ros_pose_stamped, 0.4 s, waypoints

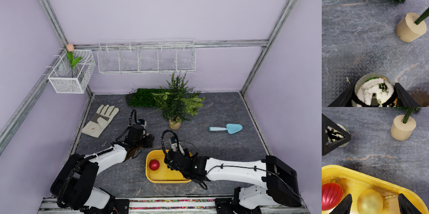R 220 -14 102, 70 23 -68, 32 -95 0, 69. L 331 123 66, 62 -36 -70, -22 -93 29, 56. Camera -121 46 879, 64 0 -77, -1 -100 -1
right_pose: {position: {x: 0.2202, y: -0.0143, z: 0.1024}, orientation: {x: -0.904, y: -0.147, z: -0.397, w: 0.064}}
right_gripper: {position: 0.0692}
left_pose: {position: {x: 0.3312, y: 0.1227, z: 0.0657}, orientation: {x: 0.919, y: -0.052, z: 0.349, w: 0.175}}
left_gripper: {position: 0.0563}

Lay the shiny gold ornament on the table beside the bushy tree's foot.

right_pose: {position: {x: 0.2193, y: -0.0159, z: 0.0995}, orientation: {x: -0.905, y: -0.146, z: -0.396, w: 0.060}}
right_gripper: {position: 0.0707}
left_pose: {position: {x: 0.4037, y: 0.0992, z: 0.0526}, orientation: {x: 0.849, y: -0.043, z: 0.464, w: 0.250}}
left_gripper: {position: 0.0508}
